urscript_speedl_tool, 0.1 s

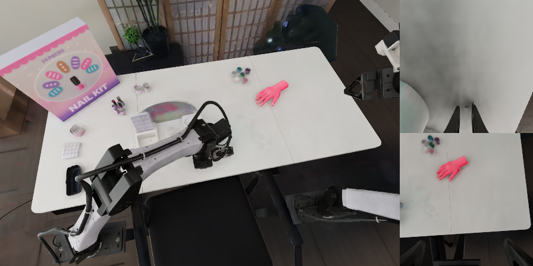R 443 398 321, -7 87 48, 99 1 12, 92. L 5 708 218, -1 100 0, 14 0 -99, 12. Camera 724, 0 90 43, 100 0 0

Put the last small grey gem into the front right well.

speedl(in_tool([0.000, 0.000, 0.000, 0.00, 0.00, 0.00]), a=5) # right
rq_move(0) # right
speedl(in_tool([0.002, -0.003, -0.006, 0.01, 0.03, 0.00]), a=5) # left
rq_move(244) # left
